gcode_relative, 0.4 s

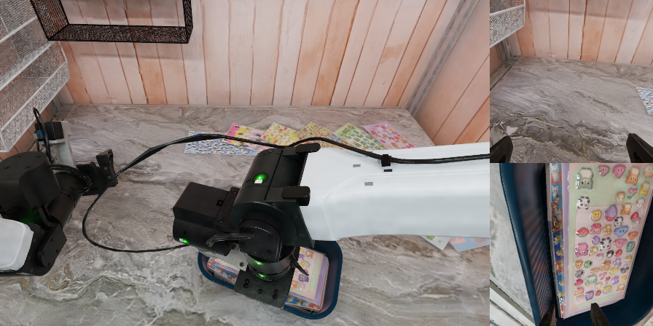R 146 -37 101, 22 -13 -97, 90 -36 26, 27. L 384 320 126, 98 8 -19, 9 -99 6, 91. Camera -48 25 534, 71 -5 -70, -3 -100 4

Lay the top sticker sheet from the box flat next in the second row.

T1 G91 G1 X5.2 Y-5.5 Z-22.0 A0.6 B-0.3 C-0.5 S31.5
